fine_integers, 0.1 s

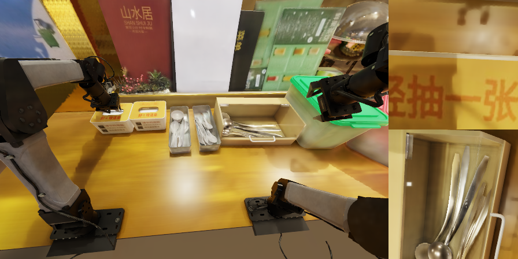R 220 -414 286, 51 -23 -83, -86 -8 -50, 70. L 442 330 102, 30 1 -95, 6 -100 1, 46. Camera -76 -3 543, 65 -7 -76, -8 -100 3
21988,-41364,28604,-20170,19846,-8115,6985,44160,32967,10172,30980,1042,4832,4641

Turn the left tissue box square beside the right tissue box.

21991,-41388,28596,-20160,19871,-8121,6982,43925,32983,11220,30985,1040,4815,4574
